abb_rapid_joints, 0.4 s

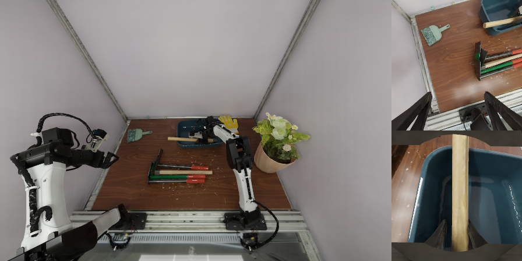R joints 17 135 109 -46 -37 -73, 473 -56 48, 8 66 -75, 99 5 15, 36. L joints 27 67 84 -82 21 39, 230 355 278, 50 -15 -85, -28 -96 0, 94. Camera -52 -63 798, 64 1 -77, 0 -100 -1
T_ROB_R: MoveAbsJ [17.3,135.2,109.2,-45.7,-36.8,-73.5], vmax, fine, tool0;
T_ROB_R: g_MoveTo 35.8;
T_ROB_L: MoveAbsJ [26.9,66.7,83.9,-82.5,21.4,39.2], vmax, fine, tool0;
T_ROB_L: g_MoveTo 93.6;

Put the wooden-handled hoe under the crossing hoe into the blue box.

T_ROB_R: MoveAbsJ [16.6,131.4,114.5,-55.0,-37.5,-74.2], vmax, fine, tool0;
T_ROB_R: g_MoveTo 35.4;
